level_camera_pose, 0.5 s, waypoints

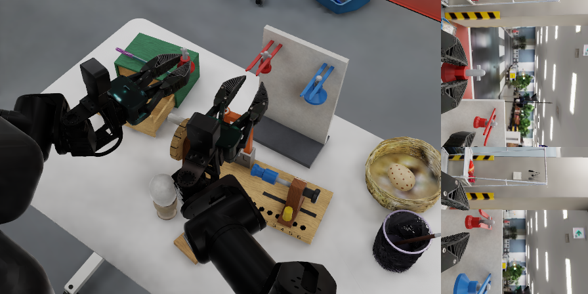R 61 741 689, 46 -12 88, 89 2 -46, 33. L -73 735 741, 72 -3 69, 69 0 -72, 19. Camera 967, 0 81 59, 100 0 0
R515685422546488588589502454033 L482684435572497569569500428019

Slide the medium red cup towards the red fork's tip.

R522686409546494589589500454034 L482684435572497569569500428000
